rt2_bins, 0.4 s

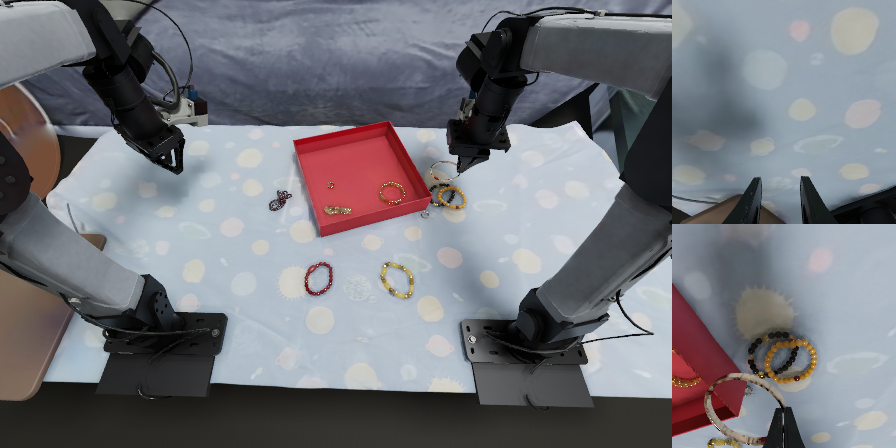R 321 -237 93, -3 -1 -100, -9 -100 1, 3. L 291 338 120, -3 0 -100, -57 -82 1, 29. Camera -80 9 548, 50 1 -87, 2 -100 0

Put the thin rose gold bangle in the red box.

0 128 130 128 128 128 128 255 128 128 128 128 128 128 172
